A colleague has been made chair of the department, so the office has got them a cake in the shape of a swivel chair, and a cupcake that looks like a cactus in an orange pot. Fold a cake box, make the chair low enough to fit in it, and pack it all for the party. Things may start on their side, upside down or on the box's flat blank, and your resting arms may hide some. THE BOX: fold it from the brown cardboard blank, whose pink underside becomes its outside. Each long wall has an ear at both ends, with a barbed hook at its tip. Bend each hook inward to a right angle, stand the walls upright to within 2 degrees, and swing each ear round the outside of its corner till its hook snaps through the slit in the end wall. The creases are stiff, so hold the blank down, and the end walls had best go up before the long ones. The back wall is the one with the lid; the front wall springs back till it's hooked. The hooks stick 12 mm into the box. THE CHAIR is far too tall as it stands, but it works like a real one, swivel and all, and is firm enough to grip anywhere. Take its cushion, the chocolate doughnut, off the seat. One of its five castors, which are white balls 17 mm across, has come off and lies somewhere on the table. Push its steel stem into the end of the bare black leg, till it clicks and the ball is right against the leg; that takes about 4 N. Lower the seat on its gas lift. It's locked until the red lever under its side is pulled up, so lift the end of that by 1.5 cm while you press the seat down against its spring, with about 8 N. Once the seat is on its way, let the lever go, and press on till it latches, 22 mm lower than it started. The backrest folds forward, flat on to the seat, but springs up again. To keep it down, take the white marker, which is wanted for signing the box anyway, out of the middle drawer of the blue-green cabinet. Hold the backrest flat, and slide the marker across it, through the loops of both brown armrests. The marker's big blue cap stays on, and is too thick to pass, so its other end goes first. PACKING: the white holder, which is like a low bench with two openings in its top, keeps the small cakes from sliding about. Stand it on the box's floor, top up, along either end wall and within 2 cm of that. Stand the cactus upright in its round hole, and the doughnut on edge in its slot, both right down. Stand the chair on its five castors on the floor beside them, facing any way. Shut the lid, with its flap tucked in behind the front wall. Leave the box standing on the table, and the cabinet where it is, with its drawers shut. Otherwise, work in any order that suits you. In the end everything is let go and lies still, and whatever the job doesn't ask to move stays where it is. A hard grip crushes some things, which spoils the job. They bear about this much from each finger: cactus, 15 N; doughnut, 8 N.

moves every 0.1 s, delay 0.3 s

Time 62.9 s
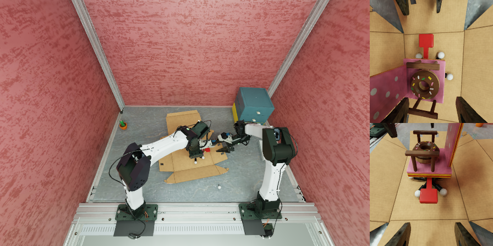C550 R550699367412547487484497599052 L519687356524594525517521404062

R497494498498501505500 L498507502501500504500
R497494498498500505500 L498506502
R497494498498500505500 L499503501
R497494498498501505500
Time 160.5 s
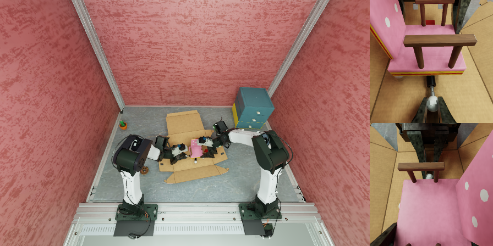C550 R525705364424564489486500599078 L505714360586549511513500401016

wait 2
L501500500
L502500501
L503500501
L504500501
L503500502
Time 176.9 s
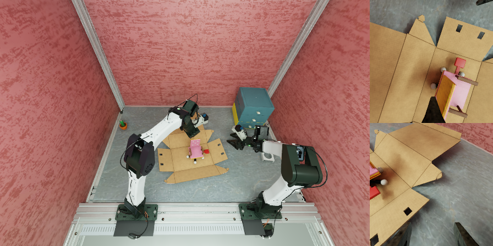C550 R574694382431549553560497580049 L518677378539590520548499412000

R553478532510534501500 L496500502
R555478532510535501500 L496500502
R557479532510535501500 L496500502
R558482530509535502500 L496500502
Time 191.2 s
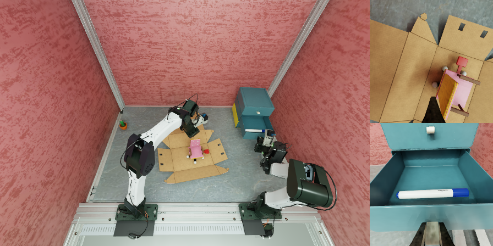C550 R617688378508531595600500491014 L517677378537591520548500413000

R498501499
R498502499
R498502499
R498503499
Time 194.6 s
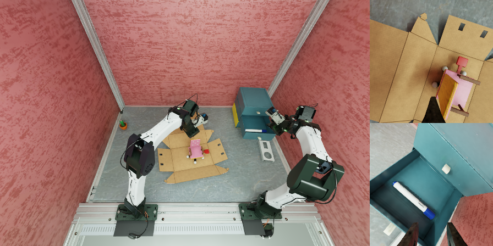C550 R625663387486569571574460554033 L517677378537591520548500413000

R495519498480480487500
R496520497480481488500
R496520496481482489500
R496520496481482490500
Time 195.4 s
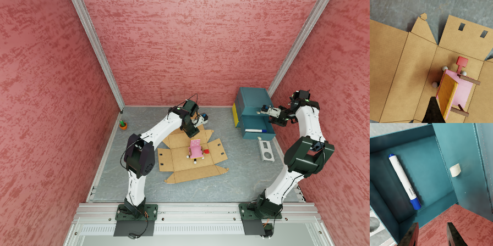C550 R630664395491588547539460583033 L517677378537591520548500413000

R495530494483485492500
R494534492484487494500
R493536489486489496500
R493530490488491498500
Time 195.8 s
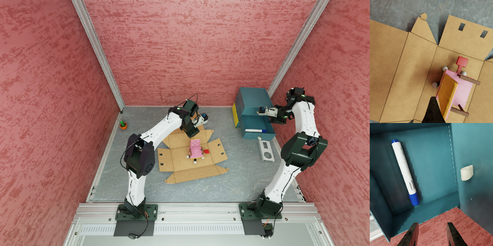C550 R631668397495593537524465590033 L517677378537591520548500413000

R493529491489492498500
R493526494490493498500
R492527495490493499500
R492528495490493499500
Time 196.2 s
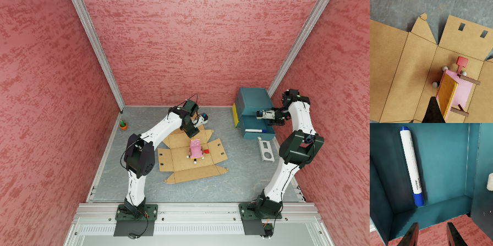C550 R631673396499595530516470594033 L517677378537591520548500413000

R493528495491493500500
R493528494491493499500
R492527495491493500500
R492523495491494500500
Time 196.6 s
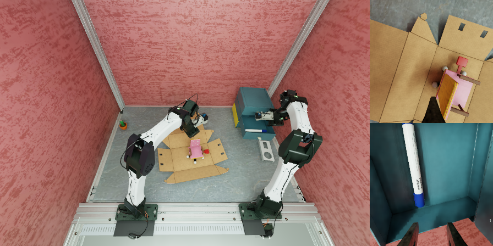C550 R631675396501596528512472595033 L517677378537591520548500413000

R491520495492495501500
R492518494492496501500
R491517494493496502500
R491517494493496502500
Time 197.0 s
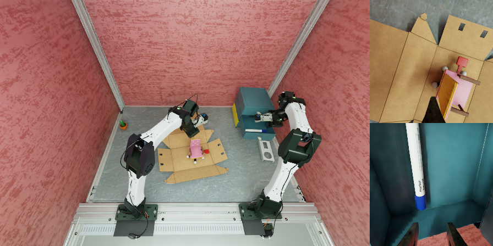C550 R632678396502596526509474596033 L517677378537591520548500413000

R491517494493496502500
R491516494492496502500
R491516493492496502500
R491518494492496503505
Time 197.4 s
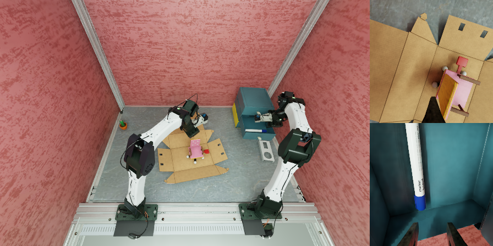C550 R632679396503597526508474596033 L517677378537591520548500413000

R490519494492496503505
R490521494492497503500
R490521494492497503500
R490522495491497503500
R490524494491497503500
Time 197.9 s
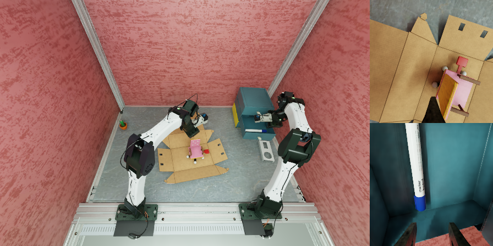C550 R632679396503597526508474596038 L517677378537591520548500413000

R490524494491497503500
R490522494492497502500
R491526494491497502500
R491531494490497502500
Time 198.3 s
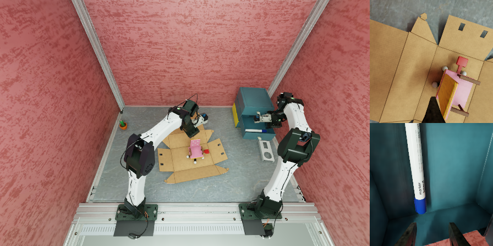C550 R632681397502597525508475597038 L517677378537591520548500413000

R491533494489497503500
R491534493489497503500
R490531492489497503500
R490525492491497503500
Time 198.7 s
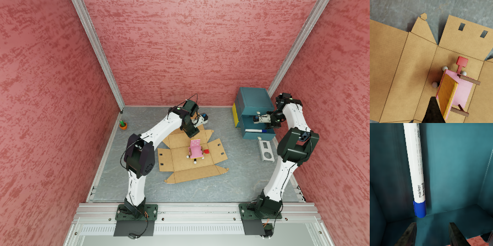C550 R632684397503597523508476597038 L517677378537591520548500413000

R490524492491497503500
R490525492491497502500
R490527491490497503500
R490529491490497503500
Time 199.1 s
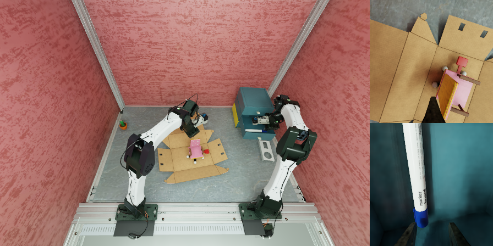C550 R632687397502598521508479597038 L517677378537591520548500413000

R490526491490498503500
R490522491491498503500
R490519491492498503500
R490519491492498503500
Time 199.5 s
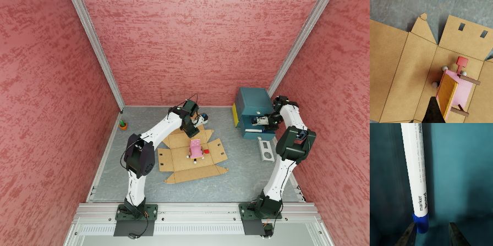C550 R632690398502598520508480598038 L517677378537591520548500413000

R490519491492498503500
R490518491492497503500
R490518491492497503500
R490517491492498503500
R491516491492498502500
R491515491493498502500
R491515491493498502500
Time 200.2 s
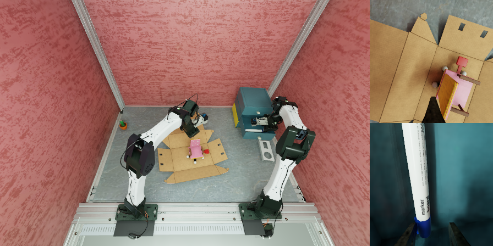C550 R632691397502598519508481598038 L517677378537591520548500413000

R492514491493498503500
R493512493494498502500
R494511493494498502500
R494511493494498502500
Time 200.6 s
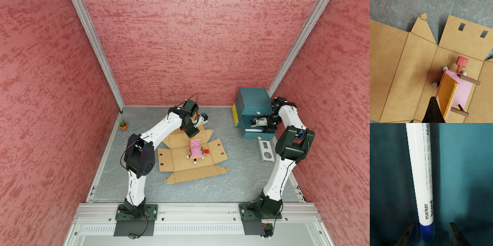C550 R631692397502598517507483598038 L517677378537591520548500413000

R494510493494498502500
R494510493494498502500
R493510493494498502500
R494509494495498502500
R494509494495498502500
R492512492493498503500
R490514491492497503500
R489515490491497503500
R488515490491496503500
R487514489491496503500
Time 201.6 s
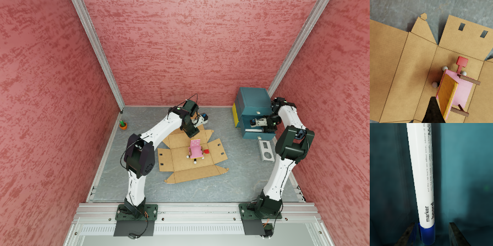C550 R631693397502599516507483598038 L517677378537591520548500413000

R488514488491496504500
R488514488491497504500
R488514488491497504500
R488514488491497504500
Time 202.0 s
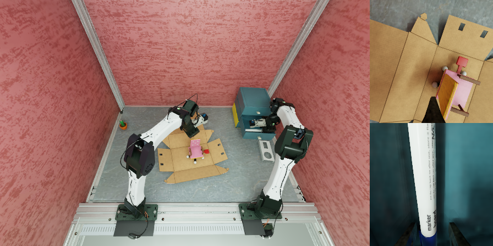C550 R630695397501599515507485599038 L517677378537591520548500413000

R488514488491497504500
R488514488491497504500
R488514488491497504500
R489513488492497504500
R490512489493498504500
R492510492495499504500
R493507494496499503500
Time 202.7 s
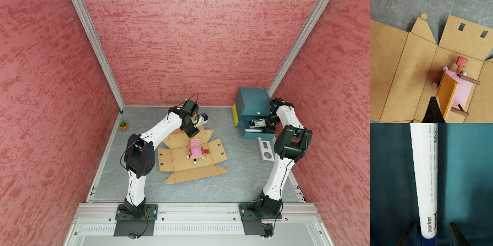C550 R630696396501599512505488599038 L517677378537591520548500413000

R494507496497499503500
R494507496498499503500
R494506497498499503500
R494506498498499503500
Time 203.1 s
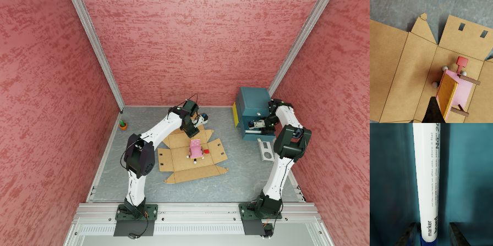C550 R629697395500600509505491599038 L517677378537591520548500413000

R494506498498499503500
R494506498498499503472
R494506498498499503472
R495505501500499502484
R495504502500499502490
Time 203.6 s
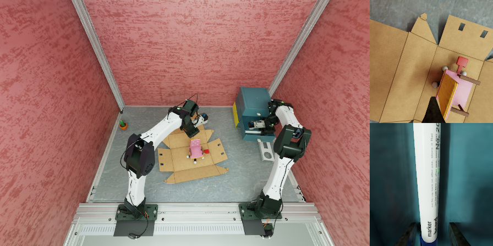C550 R629697394500600508504492600032 L517677378537591520548500413000

R495505502500499502490
R495505502500499502490
R495505502
R495504502
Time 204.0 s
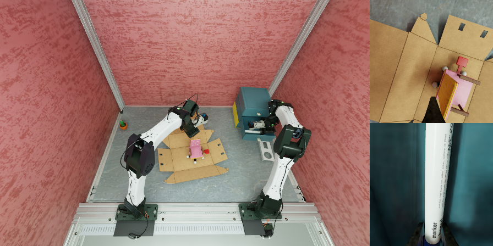C550 R629697393500600507504493600020 L517677378537591520548500413000

R495505502
R495505502
R495505502
R495505502
R495505502
R495505502
R497503502
R498501503501500502490
R499500504502500502490
R499499504
R500499504503500501490
R501497504503500501490
R501497505504500501490
R502495505504501501490
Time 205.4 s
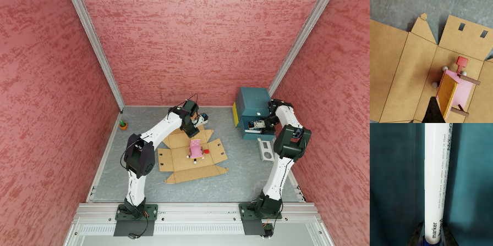C550 R629697394500600507504493600020 L517677378537591520548500413000

R503494506505501501490
R503492507505501500490
R504491508506501500490
R505489508507501500490
R505485508507501500490
R505480508508501500490
R504474508509501500490
R504470507510501500490
R504473505509501500490
R504474505509501499490
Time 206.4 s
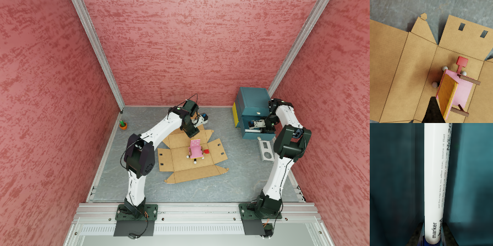C550 R629696395500600509504491600020 L517677378537591520548500413000

R504474505508501499490
R505474505508501499490
R505474505508501499490
R505473505508501499490
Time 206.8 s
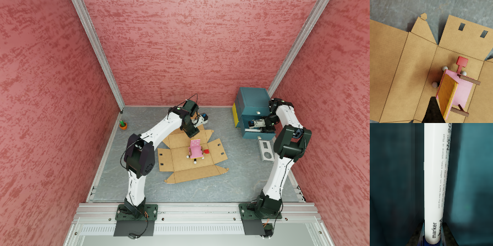C550 R628695395499600509504491599020 L517677378537591520548500413000

R505474505508501499490
R505474505508501499490
R503460504511501498490 L499505500
R502446504514500498490 L499511501
R501433503517501498490 L498516502
R501425502518501498490 L498517503
R500423502518501498490 L499516505
R499427501518501499490 L500516505
R489442489513499501490 L502510502
R479454478509498503490 L503505499
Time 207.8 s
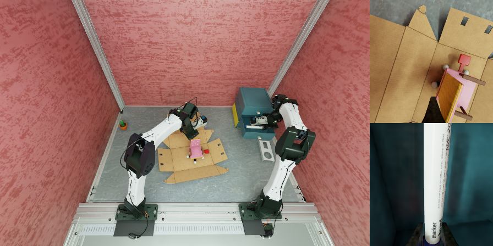C550 R627684395500598517504483598020 L516683377536591519549499413000

R478465476506498504490 L503500499
R474473473504497505490 L503497498
R471479472503497506490 L502495497
R468482468502497506490 L502495496
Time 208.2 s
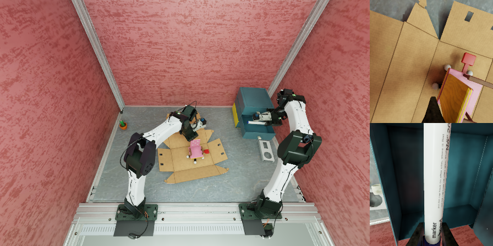C550 R624672392498597524503476597020 L515687377536591519549499413000

R477479479504498504490 L502494496
R476478480504499505490 L504491493504496496500
R473480479504499506490 L505488490506492493500
R467483472502498507490 L505486488507489491500
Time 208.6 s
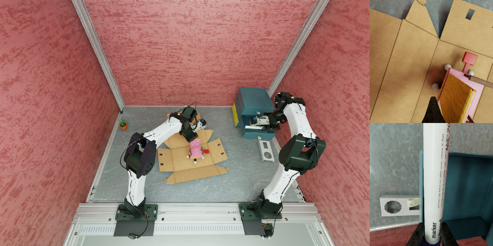C550 R615672382492598519500481598020 L515688377536592519549499413000

R462482472501497508490 L507482490510487489500
R460480475501497509490 L508481494511485487500
R458482477500497510490 L509482495512485487500
R457487478498497511490 L510482496512484486500
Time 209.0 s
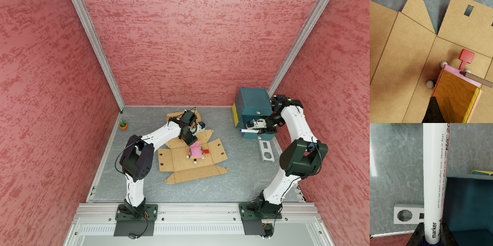C550 R608671376487598515497484599020 L515690373536591521553498415000

R456490479498497511490 L510482496513483486500
R458491481498498511490 L510483495512484486500
R460498486499499511490 L510483496513484486500
R461503492499499511490 L510484496514483486500
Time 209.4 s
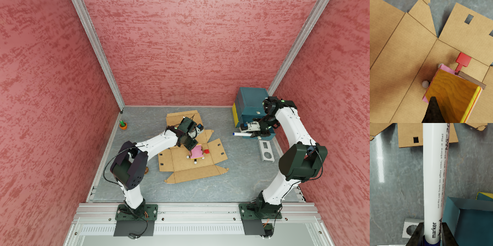C550 R593670369478597508491490599020 L515690368540585534565500424000

R465507496500499510490 L509485496514483487500
R466511504502499510490 L509485497514483487500
R467517509502500509490 L508485499514483487500
R467523512501500509490 L506485499514482487500
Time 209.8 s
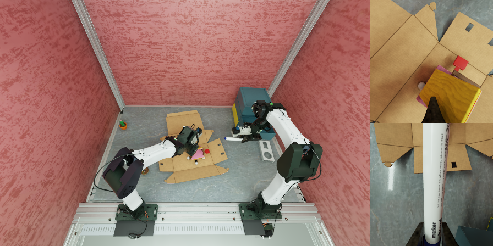C550 R580674363470595498486498599020 L516691364540578547575501434000

R477515512502501508490 L504484501512486489500
R477515513502501508490 L503485501512486490500
R475516513503500509490 L503486501513485490500
R469521512502499510490 L502490497513484490500
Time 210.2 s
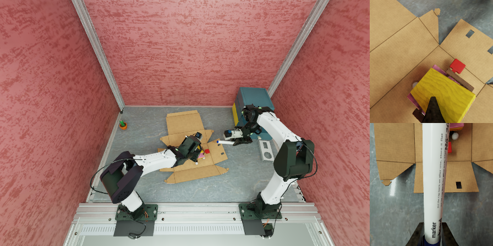C550 R571681363465593493483501598020 L518692361539572558582502443000

R475515510502500508490 L501490499511487491500
R485504511503501507490 L500494499513484491500
R493493511505503506490 L500499498515480491500
R496490509505503505490 L500507494517477492500
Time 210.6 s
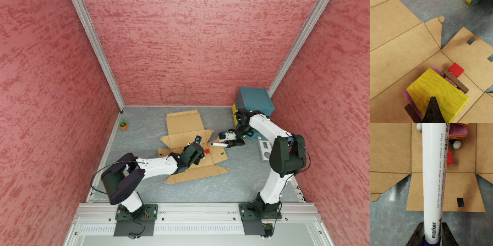C550 R563691364460591488480504598020 L519693358535563569588501453000

R497490508504502504490 L498511495517476492500
R498491507504502504490 L494503500515480493500
R498490507504502504490 L493498503515480492500
R498491507504502504490 L493497503514482493500
